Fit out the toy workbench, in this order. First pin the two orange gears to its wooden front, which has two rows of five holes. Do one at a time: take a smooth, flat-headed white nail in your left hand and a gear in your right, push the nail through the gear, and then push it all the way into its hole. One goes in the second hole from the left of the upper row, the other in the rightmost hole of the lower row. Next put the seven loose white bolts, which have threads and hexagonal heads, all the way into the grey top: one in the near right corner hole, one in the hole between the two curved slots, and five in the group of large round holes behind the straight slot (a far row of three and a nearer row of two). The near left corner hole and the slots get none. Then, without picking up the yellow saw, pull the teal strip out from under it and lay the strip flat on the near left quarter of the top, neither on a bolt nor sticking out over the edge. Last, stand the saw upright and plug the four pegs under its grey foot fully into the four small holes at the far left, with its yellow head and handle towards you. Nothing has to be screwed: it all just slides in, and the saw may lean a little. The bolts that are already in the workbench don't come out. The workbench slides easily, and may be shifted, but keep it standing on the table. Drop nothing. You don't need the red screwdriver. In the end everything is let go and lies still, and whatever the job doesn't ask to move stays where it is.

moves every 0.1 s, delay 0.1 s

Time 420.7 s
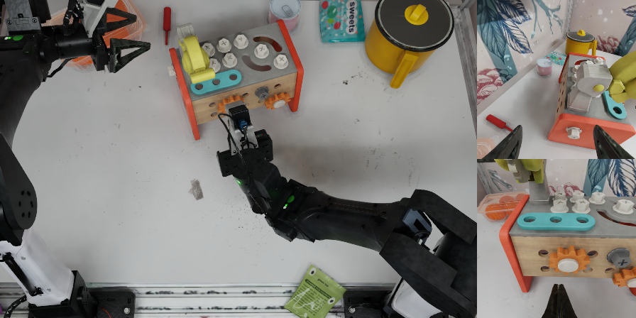C570 R499691334471534590595501530000 L458668368587534536541491409070

R507504502499504500500
R506504500499503500500
R507504500499503500500
R507504500499503500500
R507504500499503500500
R507504500499503500500
R507504500499503500500
R506504500499503500500
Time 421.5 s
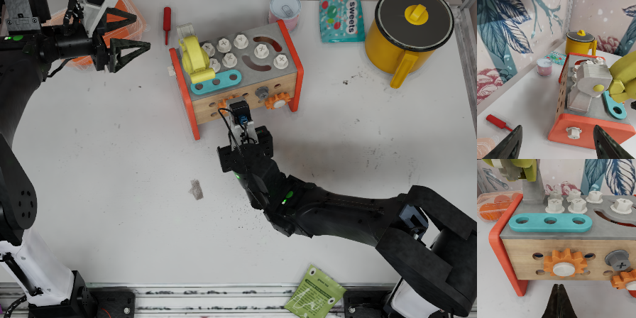C570 R500691335472534590596501529000 L458668368587534536541491409070

R506504500499503499500
R505504499
R504504499
R503504499
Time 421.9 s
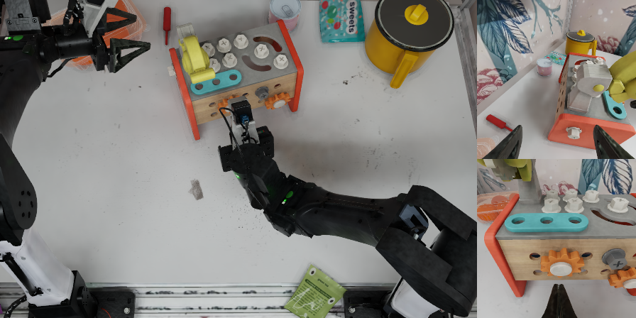C570 R501691335474535590596502527000 L458668368587534536541491409070

R503503499
R503503499
R503503499
R503503499
R502503499
R502503499
R502502499
R502502499
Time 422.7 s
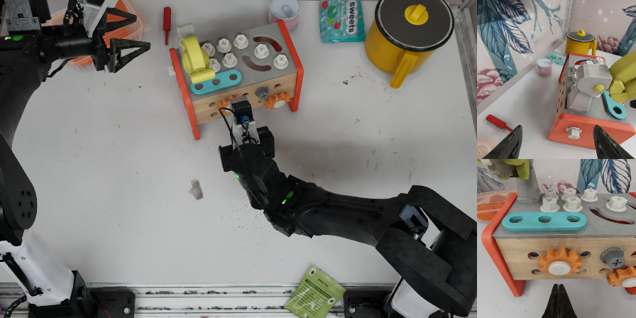C570 R501692335475535590596501527000 L458668368587534536541491409070

R501502499
R501502499
R501502499
R501502499
R501502499
R501502499
R501502499
R501502499
R501502499
R500502504
R498502510
R497503515
R493502519
R490497518
R488493515501497502500
